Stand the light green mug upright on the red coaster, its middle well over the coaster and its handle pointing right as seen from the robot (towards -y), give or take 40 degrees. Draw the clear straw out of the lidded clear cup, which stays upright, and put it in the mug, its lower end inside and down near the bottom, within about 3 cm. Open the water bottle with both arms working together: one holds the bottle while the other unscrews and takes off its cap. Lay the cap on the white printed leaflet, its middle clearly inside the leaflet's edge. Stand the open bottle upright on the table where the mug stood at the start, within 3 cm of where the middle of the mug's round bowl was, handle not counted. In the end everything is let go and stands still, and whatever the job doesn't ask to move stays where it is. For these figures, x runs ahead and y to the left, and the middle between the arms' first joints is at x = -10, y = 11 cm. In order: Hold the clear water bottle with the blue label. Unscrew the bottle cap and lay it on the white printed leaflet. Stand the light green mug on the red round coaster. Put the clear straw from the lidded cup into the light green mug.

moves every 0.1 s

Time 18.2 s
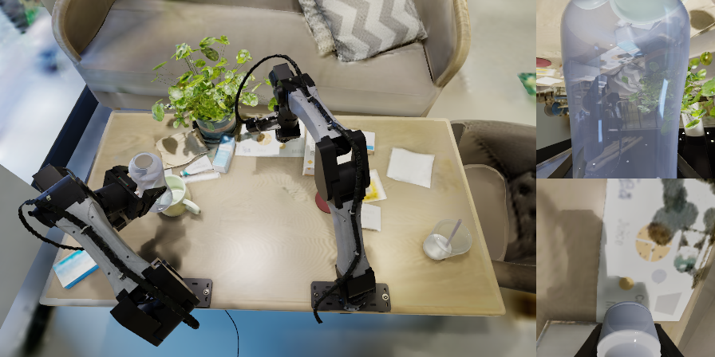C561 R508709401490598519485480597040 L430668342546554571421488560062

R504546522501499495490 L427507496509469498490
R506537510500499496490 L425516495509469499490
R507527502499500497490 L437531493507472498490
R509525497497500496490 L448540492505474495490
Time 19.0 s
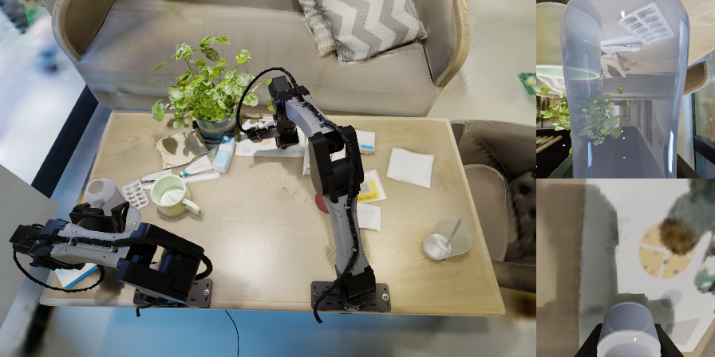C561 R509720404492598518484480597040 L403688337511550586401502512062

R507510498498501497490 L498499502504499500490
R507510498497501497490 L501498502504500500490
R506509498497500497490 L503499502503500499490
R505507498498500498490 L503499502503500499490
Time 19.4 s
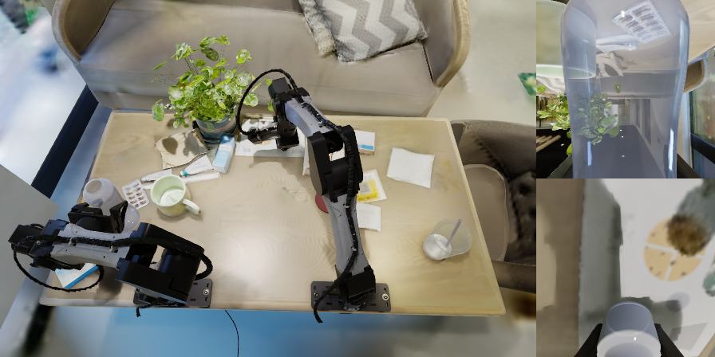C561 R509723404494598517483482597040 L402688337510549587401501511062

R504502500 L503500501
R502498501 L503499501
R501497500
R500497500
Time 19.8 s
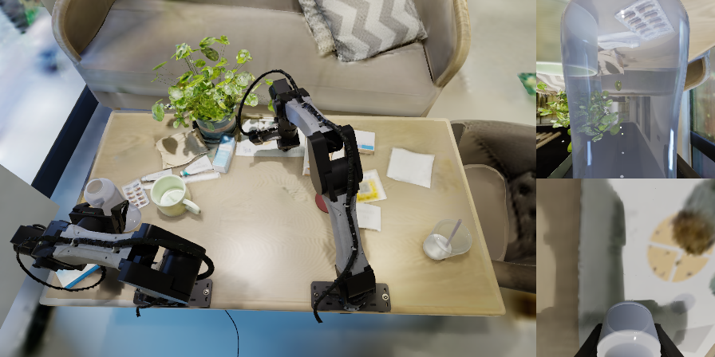C561 R510723404494598517483483597040 L403687338510547587401501511062

R500497500
R500498500
R500497500
R500497500
R500498500
R500498500
R500498500
R499498500
R499498500
R499498500
R500498500
R500498500
R499498500
R499498500
hold
R500498500500500500533
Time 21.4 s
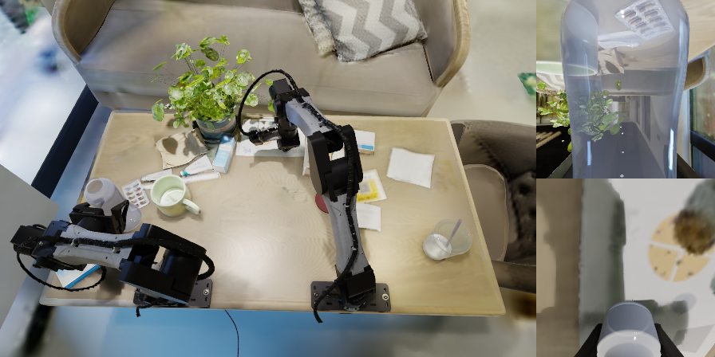C561 R510723404495598516483483597046 L403687338510547588401501511062

R500498500500500500533
R499498500500500500521
hold
hold
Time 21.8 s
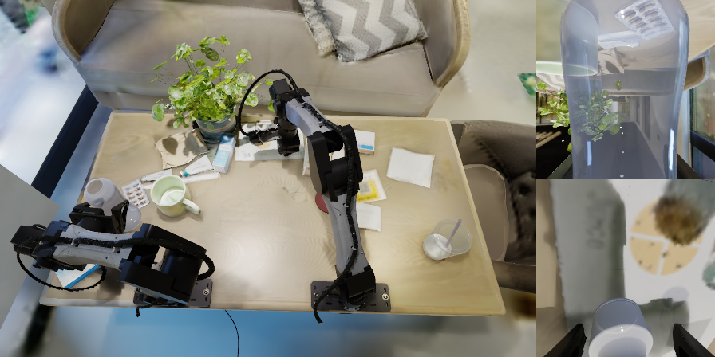C561 R510724403495599516483483597072 L403687338510547588401501511062

R500498501
R501483497498503500500
R501468493496505500500
R495458498500512504500
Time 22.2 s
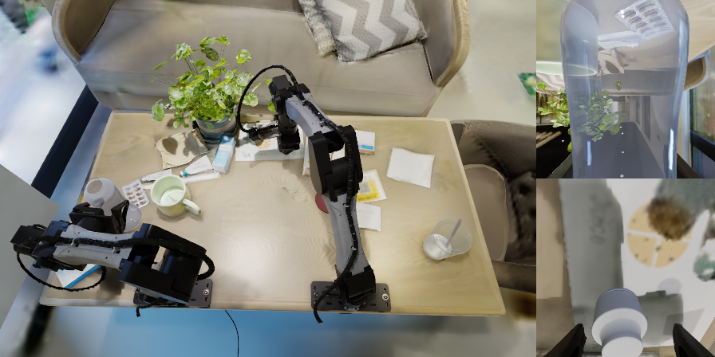C561 R510718403495599515485484598072 L403687338510547588401501511062

R490457502503518507500
R477465490503524509500
R464472480502527511500
R445478463501526511493
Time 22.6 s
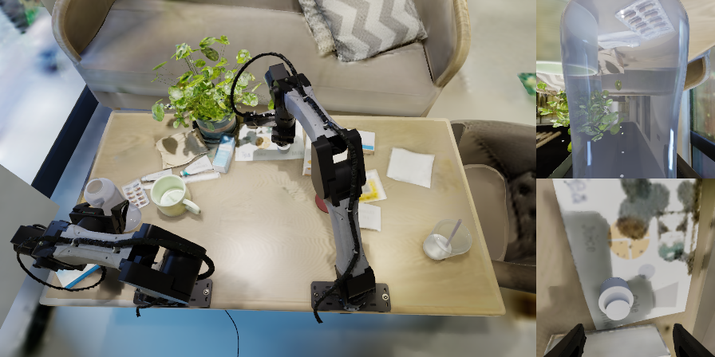C561 R505706401492598521507480598071 L403687338510547588401501511062

R433484452499525511493
R429489450499525510488
R432491453500527510491
R436492455500528509490
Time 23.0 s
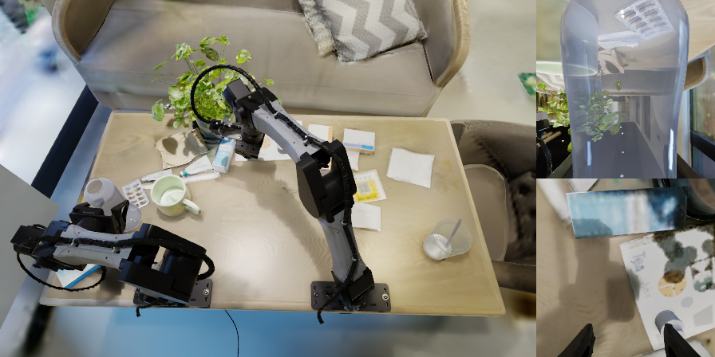C561 R482702384488597521526483595056 L403687338510547588401501511062

R438492457501528509494
R436490458501527509493
R433488460502527510500
R427486466504525513500
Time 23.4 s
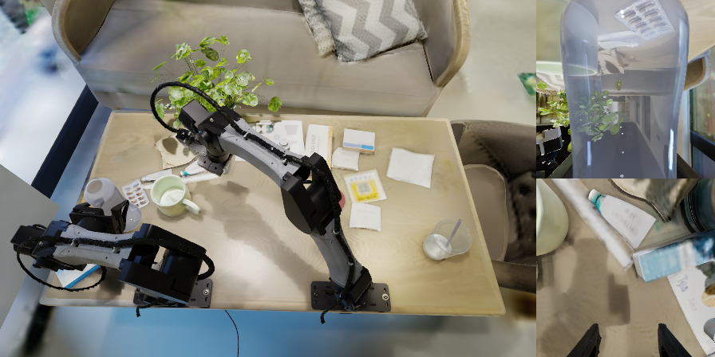C561 R460696368483595525546485587048 L403687338510547588401501511062

R424495470503524515500
R441515475500520510500
R456528480498517506500
R475526493498513502500
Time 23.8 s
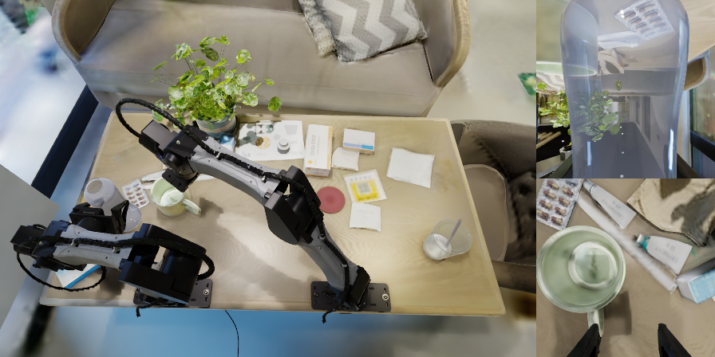C561 R442695358478593527559491580048 L403687338510547587401501511062

R484518503500509502500
R489511508502506502500
R492509507502504501500
R492509507502503501500
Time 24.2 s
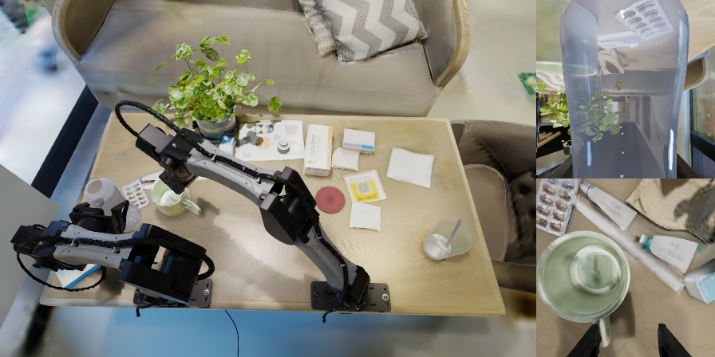C561 R441697358478593528563492577048 L403687338510547587401501511062

R492509506502502501500
R493509505
R494508504
R496505502
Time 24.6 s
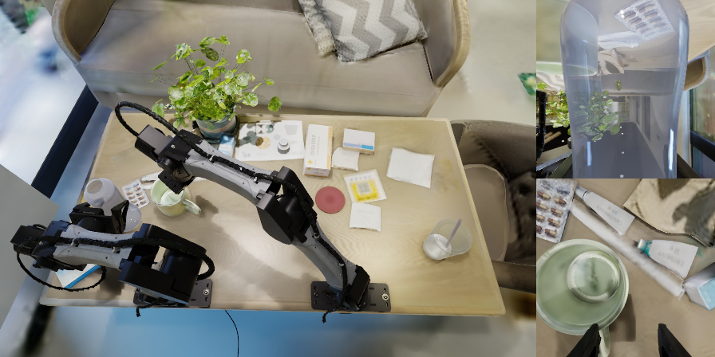C561 R440699359478593530565491576048 L403687338510547587401501511062

R498502501
R499499500
hold
hold
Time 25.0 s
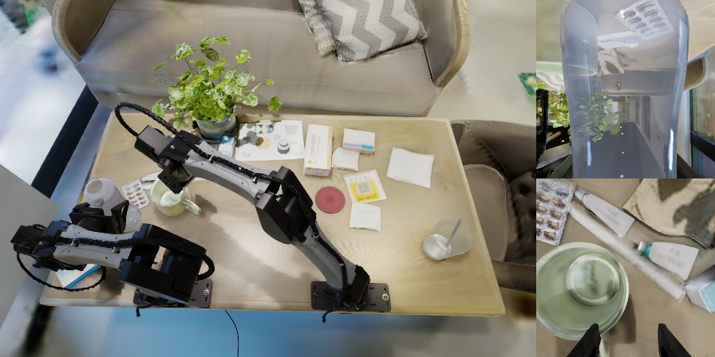C561 R439699360478593530565491575048 L403687338510547587401501511062

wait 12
R493508504501500502500
R486517509502500504500
R485528512501500503500
R488541512500500500500
R493546510498500497500
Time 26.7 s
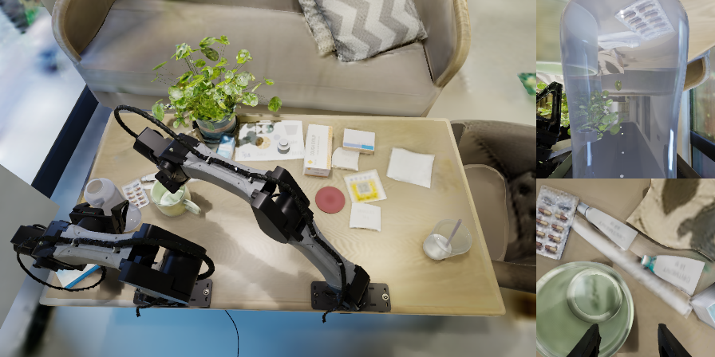C561 R435704362475591532565492575048 L403687338510547587401501511062

R497543508498500496500
R499532508498500497500
R500524507
R500517506499500499494
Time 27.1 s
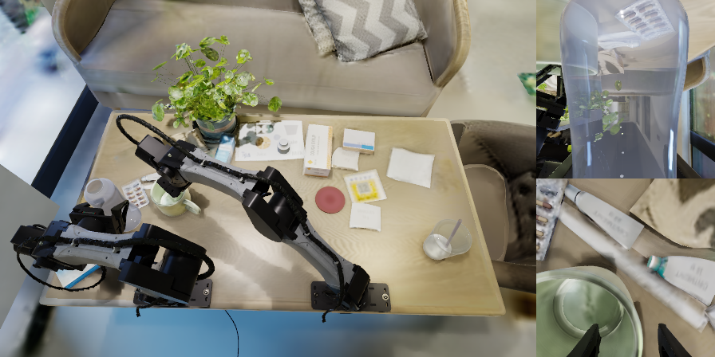C561 R434711363477592531565491576047 L403687338510547587401501511062

R500513505499500499494
R502513504
R502512504
R502511504
